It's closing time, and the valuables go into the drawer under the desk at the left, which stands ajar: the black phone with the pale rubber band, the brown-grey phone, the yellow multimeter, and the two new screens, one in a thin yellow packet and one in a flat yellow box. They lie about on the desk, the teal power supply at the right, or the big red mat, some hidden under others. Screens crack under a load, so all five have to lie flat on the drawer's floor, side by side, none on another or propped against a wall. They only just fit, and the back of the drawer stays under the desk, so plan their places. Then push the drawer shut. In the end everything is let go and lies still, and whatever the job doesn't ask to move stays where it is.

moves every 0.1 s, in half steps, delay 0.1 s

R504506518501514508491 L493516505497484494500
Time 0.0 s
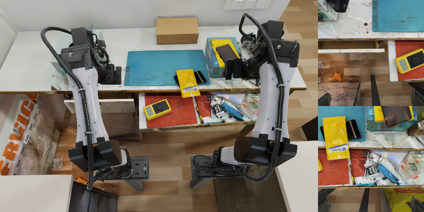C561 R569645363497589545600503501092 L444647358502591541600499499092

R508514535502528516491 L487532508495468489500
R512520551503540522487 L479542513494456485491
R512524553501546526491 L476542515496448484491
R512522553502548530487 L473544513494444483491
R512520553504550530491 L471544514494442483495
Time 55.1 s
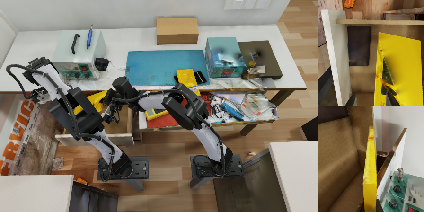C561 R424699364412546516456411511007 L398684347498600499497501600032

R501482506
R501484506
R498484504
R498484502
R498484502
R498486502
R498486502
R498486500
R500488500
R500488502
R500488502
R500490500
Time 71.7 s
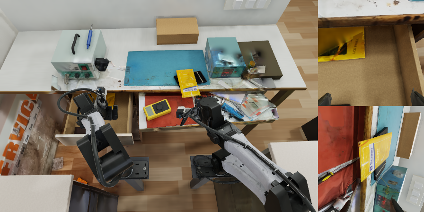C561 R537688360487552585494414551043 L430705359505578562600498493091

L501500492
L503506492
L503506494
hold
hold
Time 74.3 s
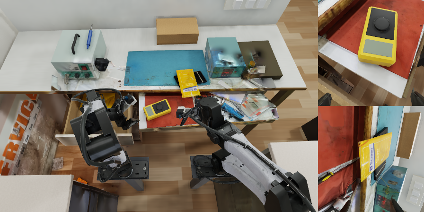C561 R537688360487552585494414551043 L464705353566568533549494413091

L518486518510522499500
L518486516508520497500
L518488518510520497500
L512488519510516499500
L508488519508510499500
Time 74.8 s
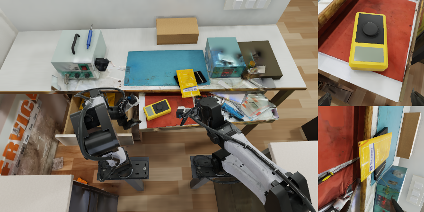C561 R537688360487552585494414551043 L468704352569567527540496408091

L504488520506506499500
L502488518504504500500
L502488518504504500500
L502488520504504500500
L502492514
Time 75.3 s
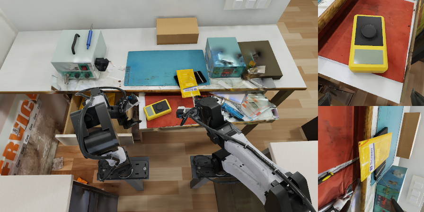C561 R537688360487552585494414551043 L468703354570566527538498407091

L503496508
L500498504
hold
hold
hold
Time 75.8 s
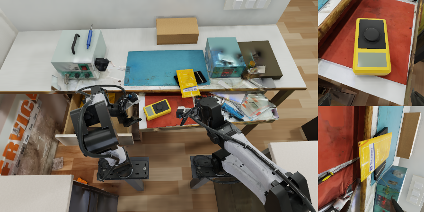C561 R537688360487552585494414551043 L468703355570566527537498407091

hold
L519516506
L538530514
L551544508496498497500
L553556491483494494500
L542554485479492492500
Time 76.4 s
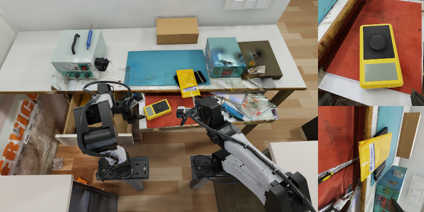C561 R537688360487552585494414551043 L475706360570565529533507406091

L532548484479490494500
L526544483481490496500
L524544483482492498500
L520546483482492500500
L518548486484492502500
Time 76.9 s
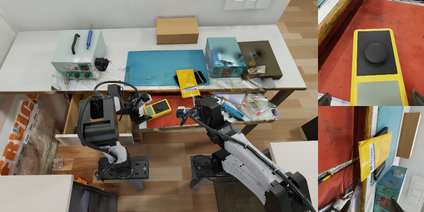C561 R537688360487552585494414551043 L481711362572564528533503406091

L510540483486492502500
L502532480486492502500
L497526478486492504500
L496522480490494503500
L496522480490494503500
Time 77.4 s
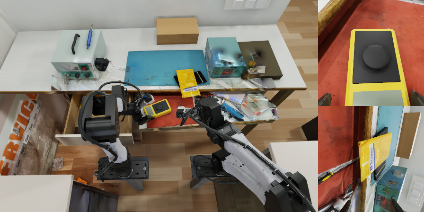C561 R537688360487552585494414551043 L483714362572564527534501406091

L496522480490494503500
L496518486493496505464
L497512492496498502464
L498506498498498502483
L498506496498498502485
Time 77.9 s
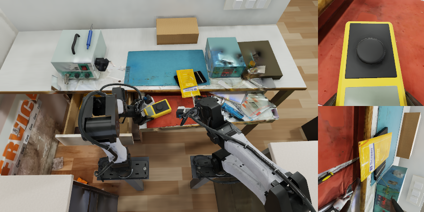C561 R537688360487552585494414551043 L483716360571565526536498407071

L498506496498498502485
L498506496498498502485
L498506496
L498506496
L498488496506498503490
L496470497512498503490
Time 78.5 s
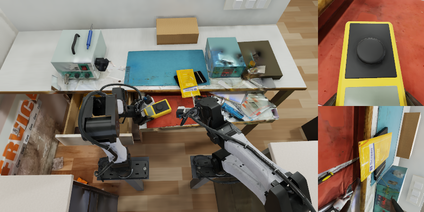C561 R537688360487552585494414551043 L483716360571565527536499407071

L483452490508500503490
L472434489504500500490
L463422496506502497490
L456408515516504498490
L469420528524508499490
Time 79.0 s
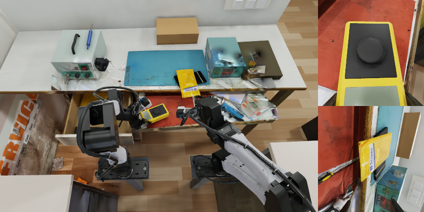C561 R537688360487552585494414551043 L478710351569569520540486409071

L484440532528508499490
L495454529526508497490
L499460524522506495490
L499458526520504496490
L499458524517504494490
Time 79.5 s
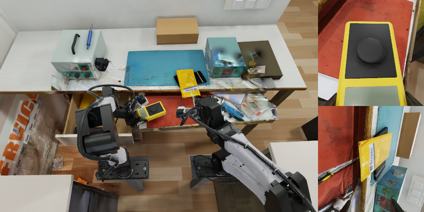C561 R537688360487552585494414551043 L476707353569570522537492407071

L501464522515502494490
L504476514511502495490
L504488503505502495490
L502494502
hold
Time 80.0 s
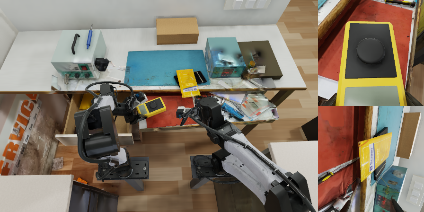C561 R537688360487552585494414551043 L476703356571566525536498407071

hold
hold
hold
L478502501496484502490
L458502499494468503490
L443504495492456503490
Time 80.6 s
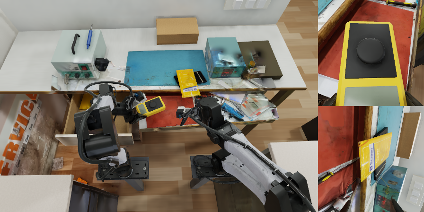C561 R537688360487552585494414551043 L473701357569565531541500409071

L440516485486452504490
L441530479478450501490
L441534479478448501490
L441534479478448501490
L441534479478448501490
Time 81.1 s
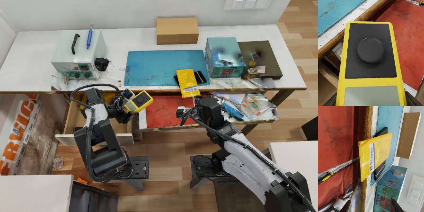C561 R537688360487552585494414551043 L459699357555567550567500426071

L441536481478446501490
L443540481478446499490
L445542478478444499490
L445544478478444499490
L449544478478446499490
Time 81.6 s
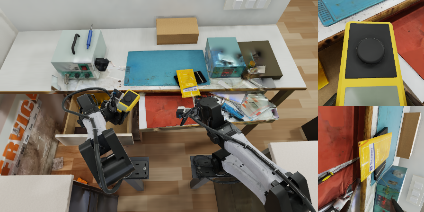C561 R537688360487552585494414551043 L448700356537570562587498450071

L453544480480450498490
L459544479482456498490
L471540479484468498490
L477538481484472498490
L478536483486474500490
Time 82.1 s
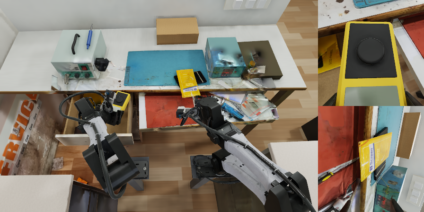C561 R537688360487552585494414551043 L441702355524572565595496469071

L476534483488474499490
L476536481488474499490
L476536481488474501490
L478534483486474502490
L484532482488480501490
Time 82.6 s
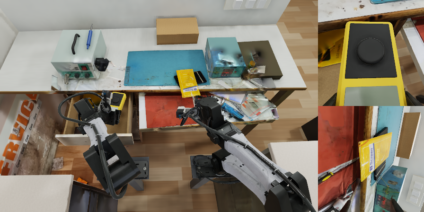C561 R537688360487552585494414551043 L437703355517574566598495481071

L488532483488484501490
L492530483490488501490
L494530485490490501490
L494530485492490501490
L494530485492490501490
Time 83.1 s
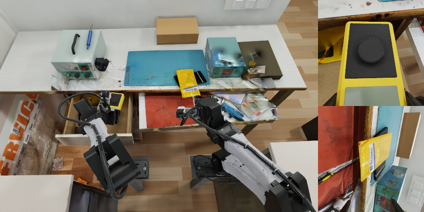C561 R537688360487552585494414551043 L436704354515574565598495483071

L496524484492492501490
L495514493494494501490
L496506497
hold
hold
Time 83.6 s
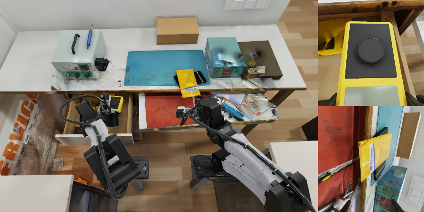C561 R537688360487552585494414551043 L436707352512577563599495487071

hold
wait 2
R502522504496500498500 L512528501492504497490
R505544507494500497500 L522558499483506492490
R507548505491502495500 L522562495481506492490
R507554505493500495500 L520566498483504494490
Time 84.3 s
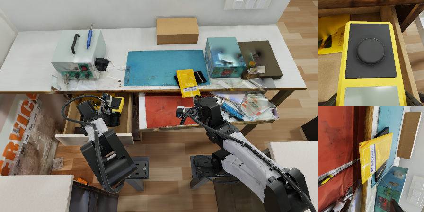C561 R538693361488554583493416553043 L437713352515580558599492486071

R504548516 L511564511488502497490
R506554517 L512570519492500497490
R506560515495500495500 L513572521495498495490
R504562516495500495500 L512562529501498494490
R504558518 L512556535505498493490
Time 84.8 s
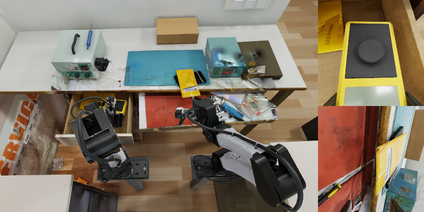C561 R537702366489552585494414552043 L437725359514579560599493486071

R504532514500500498500 L513546539507498493490
R501504510506500501500 L513540541507498493490
R499488508508498503500 L513538541507498493490
R502496504 L511538543507498493490
R504506498 L506522548510498497490
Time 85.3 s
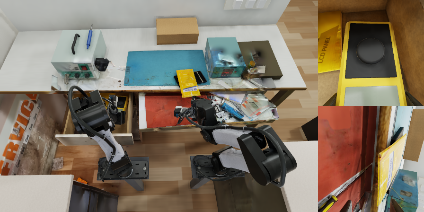C561 R537703369488548587496412548043 L438732368514572568599494486071

R504506498 L499504555512498499490
R504516503 L495496557510500501490
R505524509498500496500 L494500553508500501490
R504526516498500496500 L495502539
R501518522503500496500 L495500529504498503490
